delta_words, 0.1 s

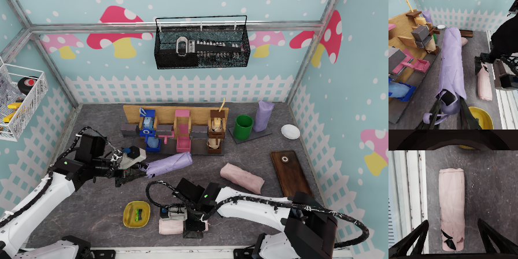R -29 825 229, -33 94 -2, -5 1 100, 91. L -172 686 356, 81 54 21, 24 1 -97, 29. Camera 882, 0 79 61, 100 0 0

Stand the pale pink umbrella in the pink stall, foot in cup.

R left 7 down 21 near 1 tipaway 1 open 1 L right 0 tipaway 0 close 29
